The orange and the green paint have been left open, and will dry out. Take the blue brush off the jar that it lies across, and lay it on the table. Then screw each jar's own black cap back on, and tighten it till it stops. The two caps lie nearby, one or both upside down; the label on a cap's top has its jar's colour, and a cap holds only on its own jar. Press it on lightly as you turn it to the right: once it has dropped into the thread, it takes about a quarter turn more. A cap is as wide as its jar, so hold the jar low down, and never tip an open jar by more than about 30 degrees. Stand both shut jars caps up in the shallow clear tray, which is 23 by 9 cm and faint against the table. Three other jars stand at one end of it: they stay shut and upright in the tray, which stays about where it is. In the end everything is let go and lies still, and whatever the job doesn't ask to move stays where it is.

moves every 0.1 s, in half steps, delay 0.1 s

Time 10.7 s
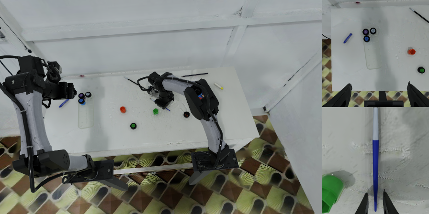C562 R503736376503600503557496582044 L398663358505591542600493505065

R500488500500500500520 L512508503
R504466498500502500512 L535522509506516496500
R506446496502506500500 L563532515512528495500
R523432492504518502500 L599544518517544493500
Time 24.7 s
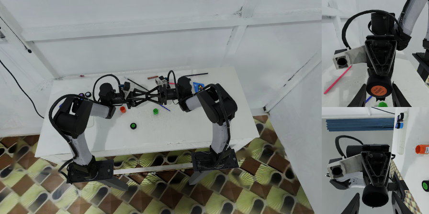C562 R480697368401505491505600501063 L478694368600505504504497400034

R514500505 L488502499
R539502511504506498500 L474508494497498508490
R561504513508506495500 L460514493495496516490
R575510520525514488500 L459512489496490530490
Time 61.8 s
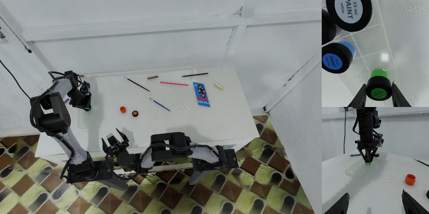C562 R434716327447500585584495553075 L393731375508600497599492490034

L480512494495484508490
L480510496495484508490
L480510496495484508490
L484510497496486506490
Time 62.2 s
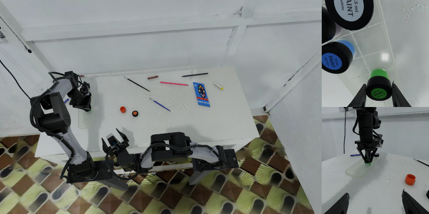C562 R434716327447500585584495553075 L392731375507600496599493492034

L488506499498490504490
L488504499498492504490
L490504499498496504490
L490504499
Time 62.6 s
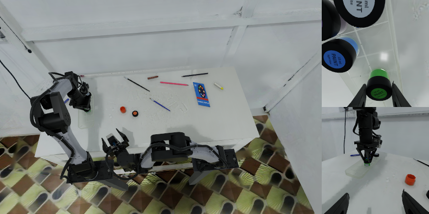C562 R434716327447500585584495553075 L392732375507600496600493496034

L492504499
L492504499
L492504499
L492504499
L494502500498500502530
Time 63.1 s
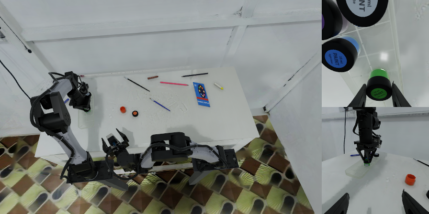C562 R434716327447500585584496553075 L391732375506600496600494497034

L494502500498500502531
L498492502500500500519
L505474508
L517450511506504498500
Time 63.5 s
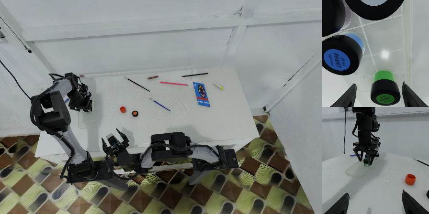C562 R434716327447500585584496553075 L389734373504600492600496498063

L525426516508508499500
L560416523512518499500
L594414527514528499500
L632430526516540497500
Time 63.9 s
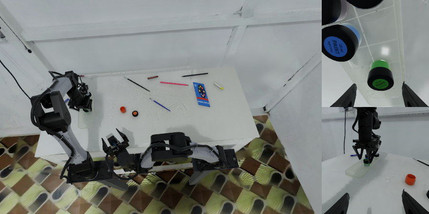C562 R434716327447500585584496553075 L393730372504599488600496495063

L647450523516544497500
L651464516512544495500
L652472508508542495500
L648474505508542495500
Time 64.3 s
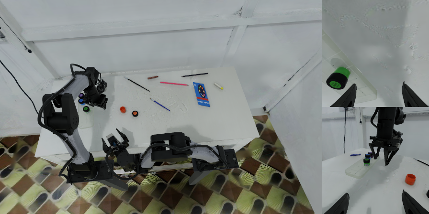C562 R434717327447500585584496553075 L416726373500599489595496470063

L650476508508540495500
L628480510506534494500
L604488506504528494500
L562490503502516494500
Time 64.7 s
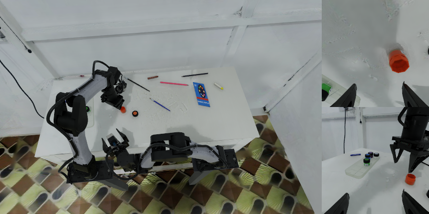C562 R434717327447500585584496553075 L437725373498600491587497450063

L536486503502508494500
L524482506502504494500
L522482504502504494500
L522484504502504494500
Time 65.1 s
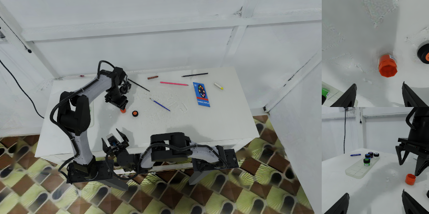C562 R434717327447500585584496553075 L441725373498600491585497447063

L522484504502504494500
L520486502502504494500
L514490499
L510494499
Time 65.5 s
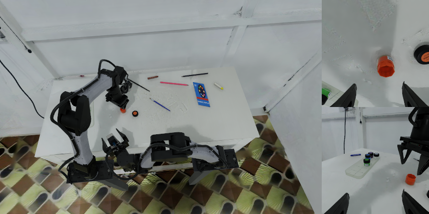C562 R434717327447500585584496553075 L442724374498600492584497446063

L508494499
L506494500
L504496500
L502496500
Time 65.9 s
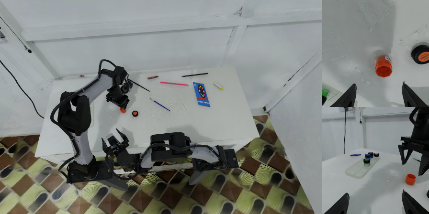C562 R434717327447500585584496553075 L443724373499600492584496446063

hold
L500496500
L500496500
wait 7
L504504498
L508512497504500498500
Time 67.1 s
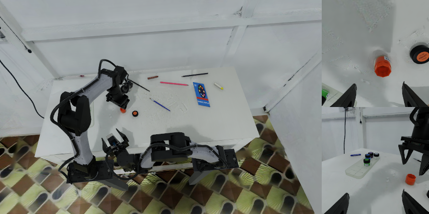C562 R434717327447500585584496553075 L443724373500600492584496446063

L509528493
L505542488
L498550480494498502500
L494550479492496501500
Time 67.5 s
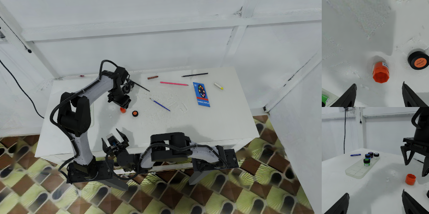C562 R434717327447500585584496553075 L446726375501600497583497444063

L494546479492496503500
L493540481492496503500
L493536481492496503500
L491534481490496503500
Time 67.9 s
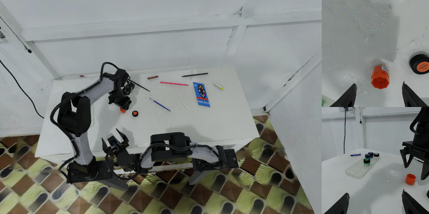C562 R434717327447500585584496553075 L446728374502600498583497445063

L491532481490496503500
L491532481490498503500
L491532481490498503500
L491532481490498503500
L493526485492498503500
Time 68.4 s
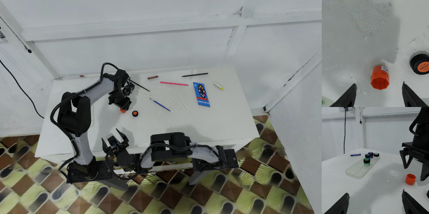C562 R434717327447500585584496553075 L445729373501600496583497445063

L495522492494498502500
L496518496
L498510498
L498504500
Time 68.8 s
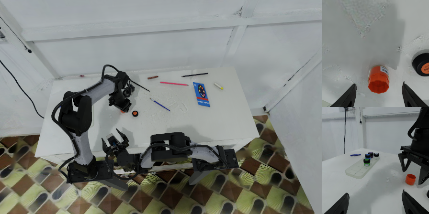C562 R434717327447500585584496553075 L445731372501600494584496445063

hold
hold
L498500500500498500491
L500500500500500500491
L500500500500500500482
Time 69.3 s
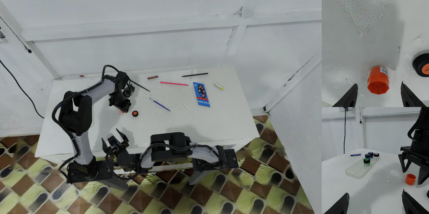C562 R434717327447500585584496553075 L445732372501600494584496446057

L500500500500500500482
L500500500500500500482
L500500500500500500482
L500500500500500500482
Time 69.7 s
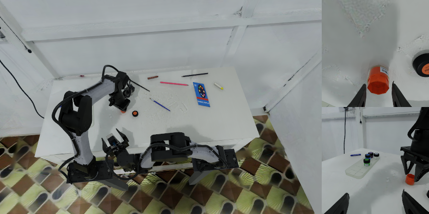C562 R434717327447500585584496553075 L445732372501600494584496446030

L500500500500500500482
L500500500500500500491
L500500500500500500491
L500500500500500500491
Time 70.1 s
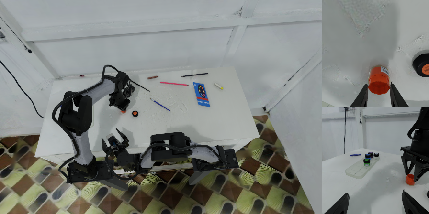C562 R434717327447500585584496553075 L445732372501600494584496446030

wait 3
L500474500
L500446500
L486418475498510496490
L479392466503518486490
L465390439502530478490
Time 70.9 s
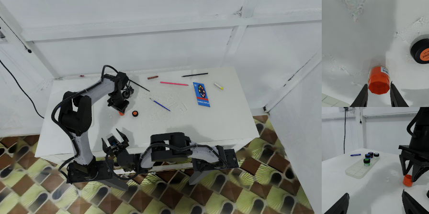C562 R434717327447500585584496553075 L443728367499599486583493445030

L450404416500540472490
L444432389492548473490
L445446381488552473490
L459452405492548473490
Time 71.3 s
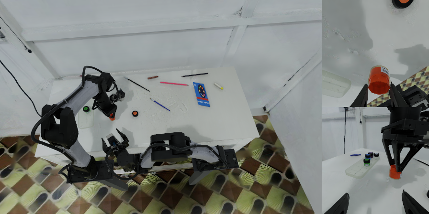C562 R434717327447500585584496553075 L434715351507597479574480436030

L470458427498544476490
L487472463503532482490
L497482482505522488490
L502486494507514492490
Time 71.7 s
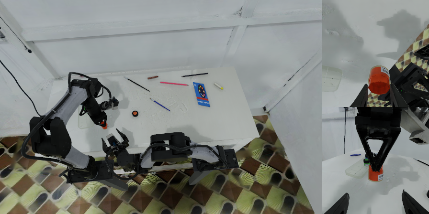C562 R434717327447500585584496553075 L428710339512595472560471426030

L502486494504508494490
L500486494504506494490
L500486494504506494490
L500488496504504496490
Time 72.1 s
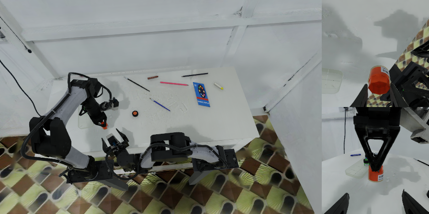C562 R434717327447500585584496553075 L428710338513595472557470424030

L500492498
L500496498
hold
hold
